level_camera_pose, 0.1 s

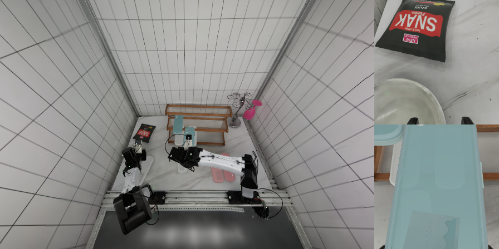R 5 679 368, 2 67 74, 100 2 -5, 73. L -338 775 417, -7 55 83, 99 11 2, 35. Camera 889, 0 76 65, 100 0 0
R501670342502567574600502495073 L416694354493555583599511502035

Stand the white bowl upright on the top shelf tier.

R502670343505566575600499494050 L417695354494554584599510500034
